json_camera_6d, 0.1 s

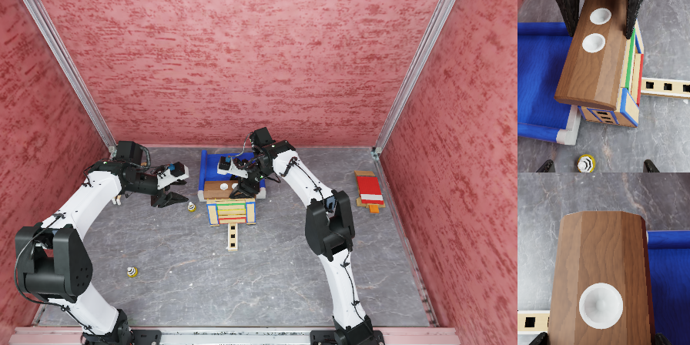R -83 49 919, -71 46 54, -3 -78 63, 66. L -231 57 864, 72 22 66, 21 84 -50, 56. Camera 893, 0 -64 -77
{"right": {"position": [-0.083, 0.049, 0.919], "rotation": [-0.707, -0.426, -0.565, -0.031, -0.779, 0.626], "gripper": 0.066}, "left": {"position": [-0.231, 0.057, 0.864], "rotation": [0.663, -0.504, -0.554, 0.214, 0.836, -0.505], "gripper": 0.056}}

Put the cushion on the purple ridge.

{"right": {"position": [-0.082, 0.050, 0.910], "rotation": [-0.703, -0.423, -0.572, -0.045, -0.776, 0.629], "gripper": 0.060}, "left": {"position": [-0.231, 0.057, 0.864], "rotation": [0.663, -0.504, -0.553, 0.214, 0.836, -0.506], "gripper": 0.057}}
